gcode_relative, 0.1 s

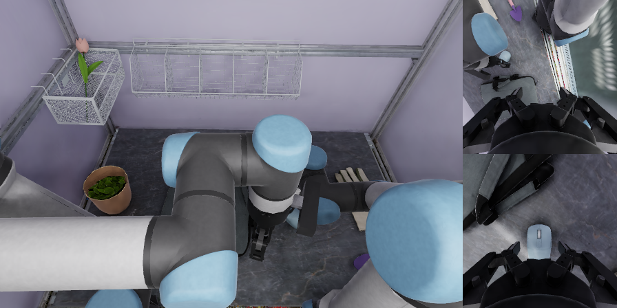R 350 -142 31, 0 1 -100, 73 -69 0, 85. L 140 1 320, 0 -2 -100, -96 28 -1, 85. Camera -101 80 862, 64 -2 -77, 0 -100 3

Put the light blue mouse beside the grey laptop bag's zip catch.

T1 G91 G1 X0.0 Y0.0 Z-0.3 A0.0 B0.0 C0.0 S85.0
